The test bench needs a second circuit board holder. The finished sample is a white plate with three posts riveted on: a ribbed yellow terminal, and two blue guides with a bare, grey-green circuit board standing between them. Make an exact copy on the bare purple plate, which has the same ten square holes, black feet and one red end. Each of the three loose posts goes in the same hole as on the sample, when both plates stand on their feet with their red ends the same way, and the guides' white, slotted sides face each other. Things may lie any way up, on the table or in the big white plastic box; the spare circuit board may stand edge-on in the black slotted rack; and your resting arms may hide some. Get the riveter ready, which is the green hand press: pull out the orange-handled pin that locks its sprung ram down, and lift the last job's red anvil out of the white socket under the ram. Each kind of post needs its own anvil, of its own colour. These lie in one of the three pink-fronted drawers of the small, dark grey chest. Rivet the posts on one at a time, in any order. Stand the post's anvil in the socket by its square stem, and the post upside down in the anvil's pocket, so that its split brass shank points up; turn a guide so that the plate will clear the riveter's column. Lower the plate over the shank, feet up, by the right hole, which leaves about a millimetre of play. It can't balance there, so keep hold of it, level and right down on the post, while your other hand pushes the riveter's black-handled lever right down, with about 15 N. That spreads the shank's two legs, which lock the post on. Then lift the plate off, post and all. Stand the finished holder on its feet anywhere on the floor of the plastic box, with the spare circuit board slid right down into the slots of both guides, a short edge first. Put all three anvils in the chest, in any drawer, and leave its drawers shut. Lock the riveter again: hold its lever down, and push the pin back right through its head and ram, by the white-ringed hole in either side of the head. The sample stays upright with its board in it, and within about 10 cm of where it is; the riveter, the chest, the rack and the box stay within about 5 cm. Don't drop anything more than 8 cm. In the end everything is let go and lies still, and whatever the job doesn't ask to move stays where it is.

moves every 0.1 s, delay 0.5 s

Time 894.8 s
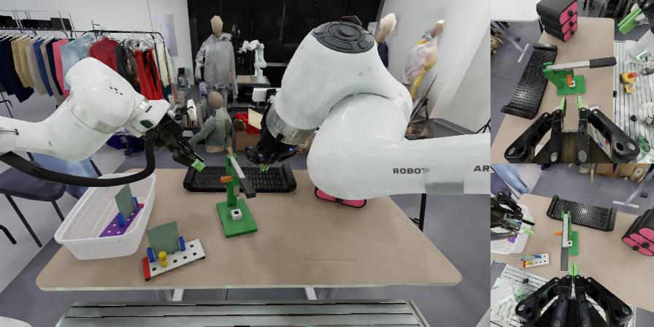C530 R514571372483582555596500529000e616512260 L471584392563576518528500404030e405510265

hold
hold
hold
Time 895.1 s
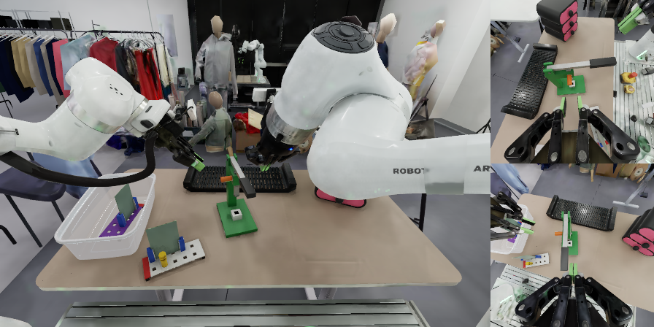C530 R514571372483582555596500529000e616512260 L471584392563576518528500404030e405510265

done
